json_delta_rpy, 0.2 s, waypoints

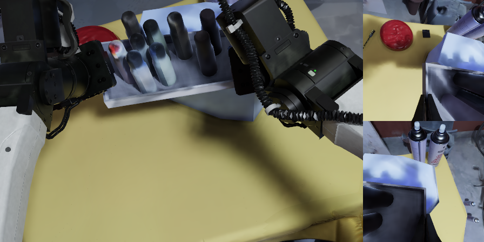R 369 -111 237, 69 -5 -72, -4 -100 3, 3. L 402 129 234, 52 -24 -82, -1 -96 28, 5. Camera -7 0 860, 43 3 -90, -19 -97 -13

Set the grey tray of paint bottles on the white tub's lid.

{"right": {"position": {"x": 17.7, "y": -13.6, "z": 15.0}, "rotation": {"roll": 1.6, "pitch": -2.2, "yaw": -7.5}, "grip": 0.00}, "left": {"position": {"x": 55.1, "y": -31.1, "z": 40.0}, "rotation": {"roll": -2.3, "pitch": -8.9, "yaw": -3.9}, "grip": 0.01}}
